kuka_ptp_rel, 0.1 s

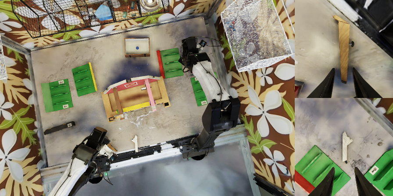R joints -2 120 92 -45 16 45, 464 -360 65, 25 -29 -92, -74 -67 0, 44. L joints -36 70 29 -49 1 109, 126 212 18, 0 -1 -100, -57 82 -1, 42. Camera 248 -70 867, 8 -2 -100, -21 -98 0

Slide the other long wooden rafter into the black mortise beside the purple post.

L: PTP_REL {A1 0.07, A2 0.08, A3 0.05, A4 0.02, A5 0.00, A6 0.09}
L: GRIP(42.9)
